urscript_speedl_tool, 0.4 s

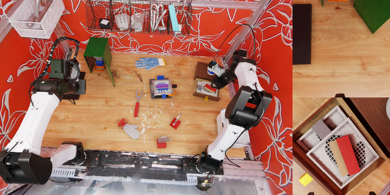R 421 734 527, -7 96 28, 82 -10 57, 55. L -299 640 431, 2 82 58, 100 0 -4, 0. Camera 857, 2 86 50, 100 -2 0

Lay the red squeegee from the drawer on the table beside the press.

speedl(in_tool([-0.002, 0.067, 0.036, 0.20, 0.04, -0.43]), a=5) # right
rq_move(100) # right
speedl(in_tool([0.000, 0.000, 0.000, 0.00, 0.00, 0.00]), a=5) # left
rq_move(255) # left
